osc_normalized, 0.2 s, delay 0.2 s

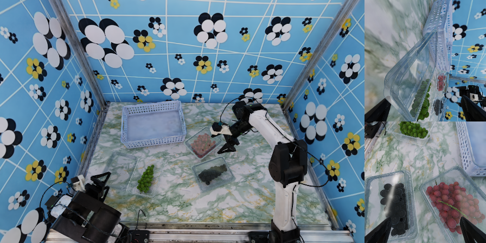R 373 -89 139, -20 69 -70, 98 20 -8, 94. L 205 395 92, 84 -38 -39, 30 -26 92, 89. Camera -95 73 900, 62 0 -79, 1 -100 1

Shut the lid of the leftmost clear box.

[0.000, 0.000, 0.000, 0.000, 0.000, 0.000, -1.00, 0.000, -0.001, -0.003, 0.000, 0.000, 0.000, -0.90]
